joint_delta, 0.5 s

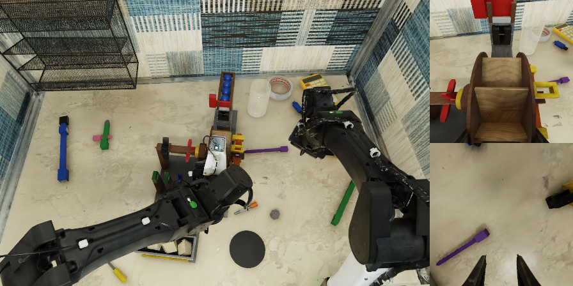R joints 0 105 78 -44 3 35, 415 -315 85, 32 -7 -95, -57 -81 -13, 34. L joints -61 109 79 -17 -41 -34, 336 -63 148, 81 -14 -57, -17 -98 -1, 58. Camera 19 -46 827, 49 -2 -87, -5 -100 -1

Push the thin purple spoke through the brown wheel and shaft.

R450455428613343202501 L500500500500500500459
